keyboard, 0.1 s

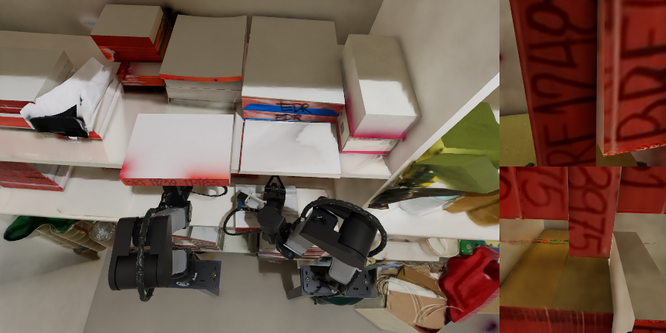R 91 773 373, 10 10 99, -2 -99 10, 58. L -160 745 460, 22 20 95, -4 98 -20, 59. Camera 887, 1 87 48, 100 -1 0

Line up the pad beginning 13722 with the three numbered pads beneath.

R> x1 L> x1
